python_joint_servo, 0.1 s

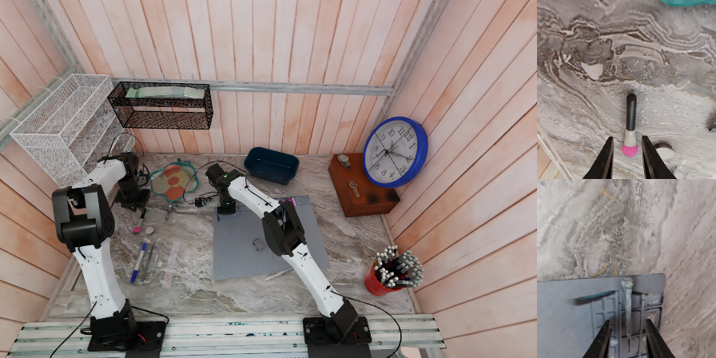R joints 41 152 139 -62 -1 -57, 431 68 21, 19 18 -96, 97 11 21, 31. L joints 10 127 103 -68 -5 10, 411 392 48, -5 9 -99, -1 -100 -9, 26. Camera -105 -59 853, 64 -5 -77, -3 -100 4
right.servo_j([0.710, 2.650, 2.427, -1.079, -0.013, -0.996])
right.gripper.move(0.031)
left.servo_j([0.175, 2.218, 1.800, -1.183, -0.089, 0.181])
left.gripper.move(0.026)

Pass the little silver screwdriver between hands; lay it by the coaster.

right.servo_j([0.709, 2.665, 2.427, -1.065, 0.001, -0.988])
right.gripper.move(0.030)
left.servo_j([0.171, 2.180, 1.836, -1.229, -0.083, 0.186])
